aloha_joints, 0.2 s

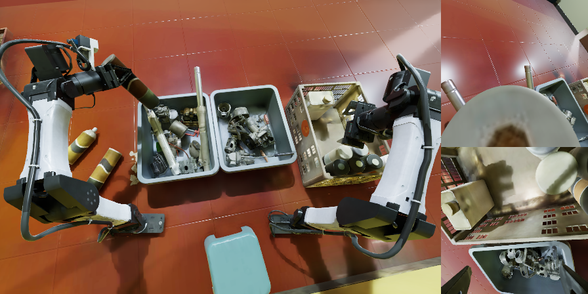R joints -22 89 105 -90 -6 83, 290 -402 282, 30 0 -95, -93 23 -29, 87. L joints 16 95 95 -40 46 -6, 453 315 326, 72 -53 -45, -27 -81 53, 56. Camera 6 4 818, 37 -2 -93, 1 -100 2
[0.273, 1.661, 1.666, -0.702, 0.794, -0.099, 0.61, -0.376, 1.560, 1.831, -1.566, -0.104, 1.452, 0.95]

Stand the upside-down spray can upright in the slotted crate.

[0.202, 1.574, 1.571, -0.615, 0.782, -0.289, 0.17, -0.351, 1.558, 1.860, -1.571, -0.268, 1.455, 0.96]
